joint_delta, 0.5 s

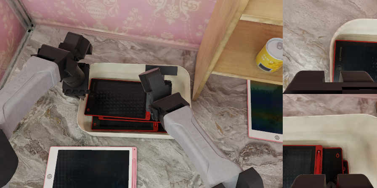R joints 36 139 115 -33 16 23, 479 -1 32, 59 8 -80, 14 -99 0, 0. L joints -8 127 108 -58 -4 -17, 439 245 65, 23 4 -97, 17 -99 0, 2. Camera 165 -6 775, 42 8 -91, 19 -98 1

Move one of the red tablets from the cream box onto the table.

R522535543485506511500 L500500500500500500498
